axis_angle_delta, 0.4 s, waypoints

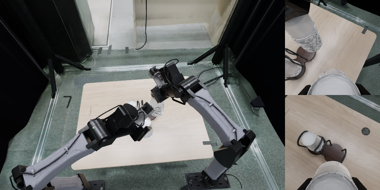R 362 -80 309, 51 33 -80, 53 -85 -1, 52. L 205 -9 306, 39 -61 -69, -84 -55 1, 59. Camera -86 9 954, 56 -2 -83, -7 -100 -2

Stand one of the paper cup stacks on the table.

right position: -7.5 -4.2 -9.0; rotation: 0.51 -0.85 0.12 10.0; gripper: 4.7
left gripper: 5.7
